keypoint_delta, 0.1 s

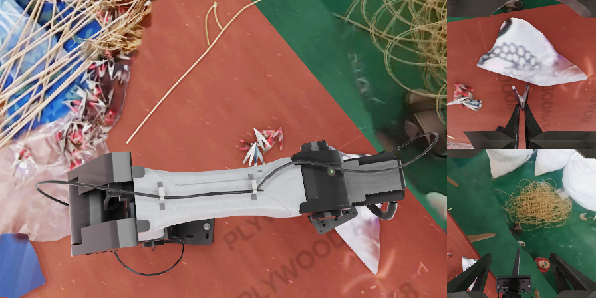R 366 518 257, 3 86 51, 100 0 -6, 92. L -13 769 52, -1 100 -1, 47 0 -88, 10. Camera 844, -23 96 18, 97 23 0

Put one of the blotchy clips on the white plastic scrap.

R500500500 L539535472490500506492499496
